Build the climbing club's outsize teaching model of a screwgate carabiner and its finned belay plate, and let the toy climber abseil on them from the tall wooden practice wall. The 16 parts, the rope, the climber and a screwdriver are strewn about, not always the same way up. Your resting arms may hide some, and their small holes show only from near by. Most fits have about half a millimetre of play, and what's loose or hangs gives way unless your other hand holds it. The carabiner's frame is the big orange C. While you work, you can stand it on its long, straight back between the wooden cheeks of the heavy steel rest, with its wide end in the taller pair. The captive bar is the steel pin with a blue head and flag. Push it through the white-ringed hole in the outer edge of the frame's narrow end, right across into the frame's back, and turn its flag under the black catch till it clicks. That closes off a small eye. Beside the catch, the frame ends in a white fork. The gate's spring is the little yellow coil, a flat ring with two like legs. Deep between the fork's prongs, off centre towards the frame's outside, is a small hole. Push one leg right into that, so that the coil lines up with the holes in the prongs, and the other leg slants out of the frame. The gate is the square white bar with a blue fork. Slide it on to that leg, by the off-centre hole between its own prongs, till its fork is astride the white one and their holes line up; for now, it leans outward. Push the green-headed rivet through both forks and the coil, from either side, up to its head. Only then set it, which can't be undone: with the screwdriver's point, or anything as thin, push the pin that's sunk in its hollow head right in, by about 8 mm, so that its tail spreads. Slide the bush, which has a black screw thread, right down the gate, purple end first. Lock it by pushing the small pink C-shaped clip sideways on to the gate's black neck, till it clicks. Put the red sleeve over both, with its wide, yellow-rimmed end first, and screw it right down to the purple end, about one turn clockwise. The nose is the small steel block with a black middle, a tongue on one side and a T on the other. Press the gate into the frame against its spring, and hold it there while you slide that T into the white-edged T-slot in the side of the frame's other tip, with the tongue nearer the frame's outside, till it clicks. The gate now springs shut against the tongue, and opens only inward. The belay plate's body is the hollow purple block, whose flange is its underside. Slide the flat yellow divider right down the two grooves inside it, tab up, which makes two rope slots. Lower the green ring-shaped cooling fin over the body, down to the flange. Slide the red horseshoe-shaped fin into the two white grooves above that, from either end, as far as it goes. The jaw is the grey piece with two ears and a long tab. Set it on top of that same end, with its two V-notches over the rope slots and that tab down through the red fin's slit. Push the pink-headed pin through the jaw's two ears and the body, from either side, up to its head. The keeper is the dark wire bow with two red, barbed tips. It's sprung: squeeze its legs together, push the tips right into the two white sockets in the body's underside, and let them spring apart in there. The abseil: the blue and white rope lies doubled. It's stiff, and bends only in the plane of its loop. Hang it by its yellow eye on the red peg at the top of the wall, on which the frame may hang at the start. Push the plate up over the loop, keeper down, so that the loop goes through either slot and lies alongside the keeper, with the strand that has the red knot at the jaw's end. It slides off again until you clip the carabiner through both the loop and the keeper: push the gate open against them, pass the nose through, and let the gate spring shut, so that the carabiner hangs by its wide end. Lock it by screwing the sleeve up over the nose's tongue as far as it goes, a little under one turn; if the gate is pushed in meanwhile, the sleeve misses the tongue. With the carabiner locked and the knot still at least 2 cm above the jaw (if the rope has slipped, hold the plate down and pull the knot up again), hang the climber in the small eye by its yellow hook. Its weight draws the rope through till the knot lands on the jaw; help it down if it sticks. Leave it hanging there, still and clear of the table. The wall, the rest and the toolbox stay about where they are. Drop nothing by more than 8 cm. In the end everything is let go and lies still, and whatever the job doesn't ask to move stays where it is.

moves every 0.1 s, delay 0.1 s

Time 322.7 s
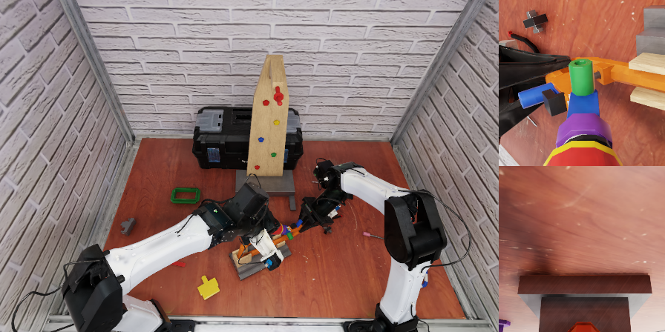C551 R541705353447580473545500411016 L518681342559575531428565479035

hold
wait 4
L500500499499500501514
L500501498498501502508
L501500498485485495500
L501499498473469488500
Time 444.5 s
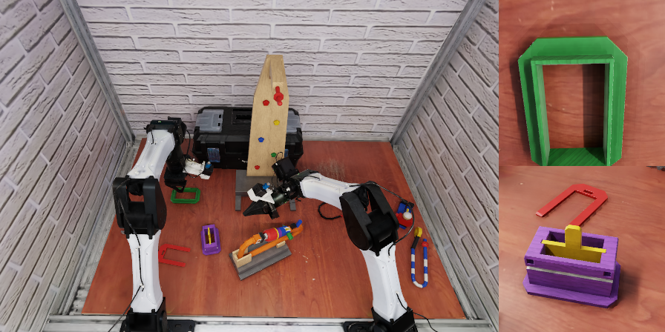C551 R496699363412534467464497593000 L443698392501600499497499400062

L498500503
hold
hold
hold
hold
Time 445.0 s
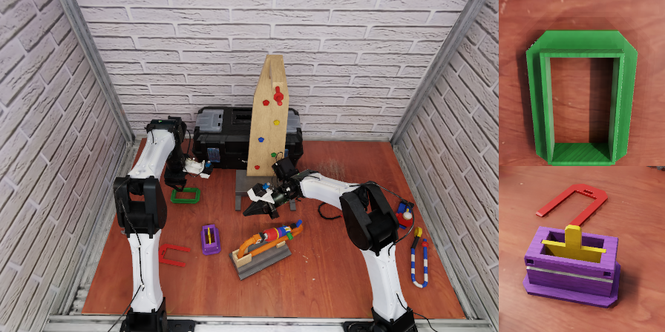C551 R496699363412534467464497593000 L442698393499600500499500400062

L499515500
L498527501
L498535501
L498525504
L499520508504500499500
L499519507504500499500
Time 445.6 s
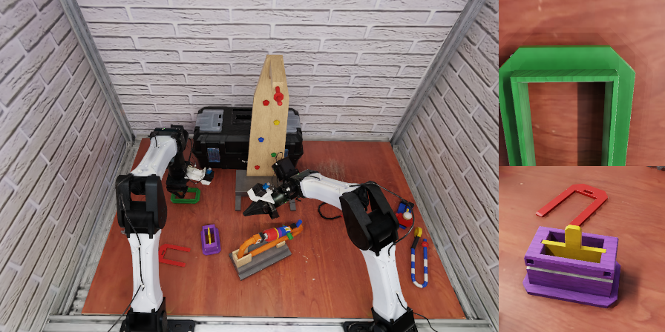C551 R496699363412534467464497593000 L442707392499600497499497400062

L499520505
L499518504
L499514505
L499514503
L499515501
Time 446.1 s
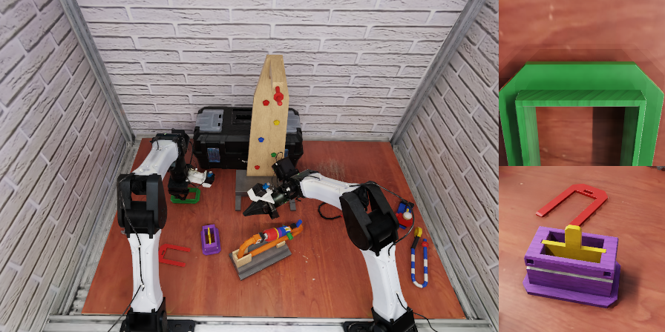C551 R496699363412534467464497593000 L442712393499600500499500400062

L498516500
L499516501
L499513501
L499510500
L499507499
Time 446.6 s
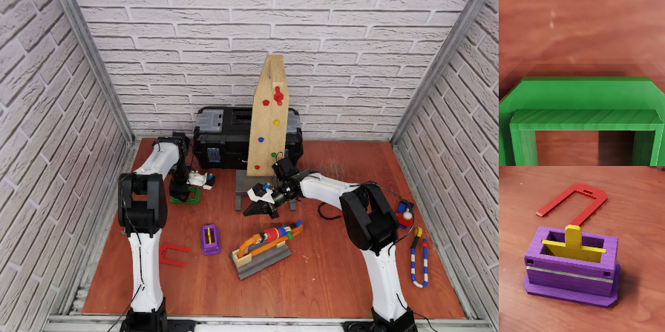C551 R496699363412534467464497593000 L442716394499600500499500400062

L498506499
L499505499
L498505499
L498504499
L499502500
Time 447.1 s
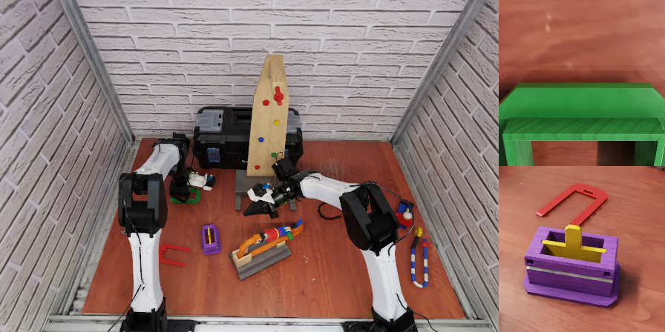C551 R496699363412534467464497593000 L442717393499600500499500400062

hold
hold
hold
L501500499500501500494
L501500499500501500494
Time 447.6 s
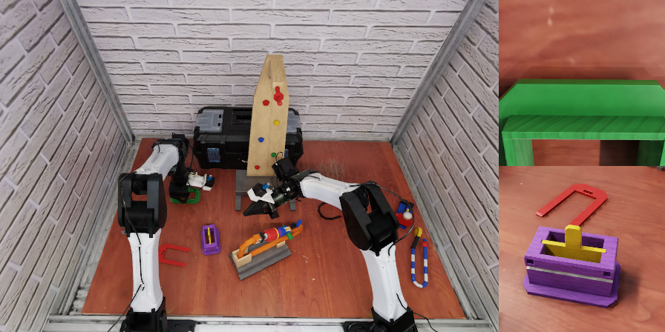C551 R496699363412534467464497593000 L442717393499600500500500400061

L501500500500501500488
L501499500500501500488
L501499500500500500488
L501499500500500500488
L500499500500500500494
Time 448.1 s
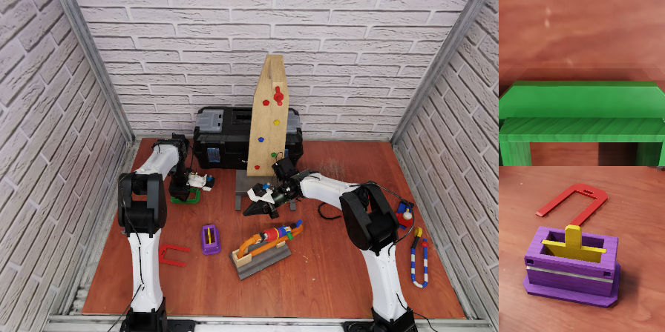C551 R496699363412534467464497593000 L442718393500600500499500400048

L500499500500500500494
L500499500500500500494
L501499500500500500504
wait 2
L501480499
L501460498500498500500
L504458492500490500500
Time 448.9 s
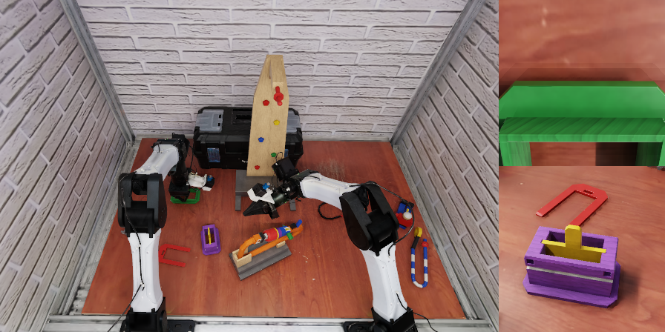C551 R496699363412534467464497593000 L442716393499600500499500400048

L506464485500482500500
L509474475499475500500
L511476472500471500500
L513476473501469500500
L512474475503468500500
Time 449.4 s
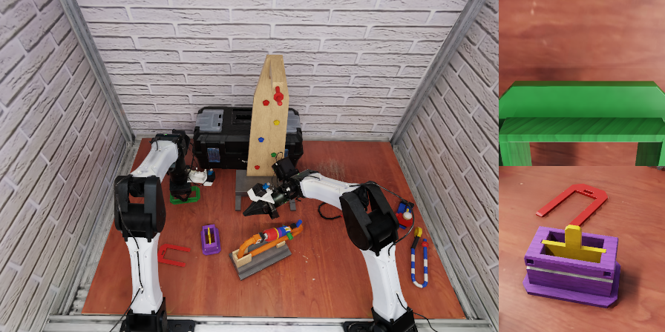C551 R496699363412534467464497593000 L444708387499600497520497402048

L513474476503467501500
L513474476503467501500
L515475476503467501500
L515477475503467501500
L515478474503467501500
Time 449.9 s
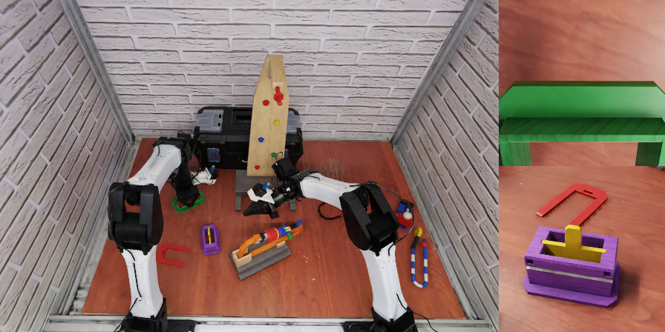C551 R496699363412534467464497593000 L449702377499600497553498415048

L516480475503467501500
L516482477503467501500
L516484478503467501500
L515487479503468501500
L514488480503468501500
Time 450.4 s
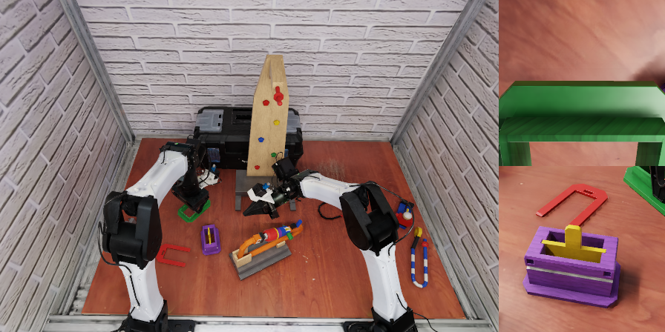C551 R496699363412534467464497593000 L456698368499600496579499438048

L513490482503470501500
L512490483504471501500
L511492484504472500500
L511492486504473500500
L510493489505475500500
